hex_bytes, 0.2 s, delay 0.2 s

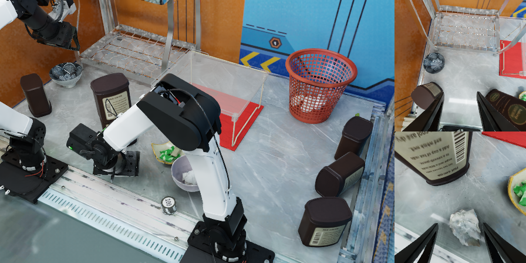R -210 783 694, 1 82 57, 100 2 -5, 77. L -377 554 965, 21 81 54, 93 0 -37, 57. Camera 807, 0 68 73, 100 0 0

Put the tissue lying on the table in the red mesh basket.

7FB8048157FB7F88062CD800800800800800800656
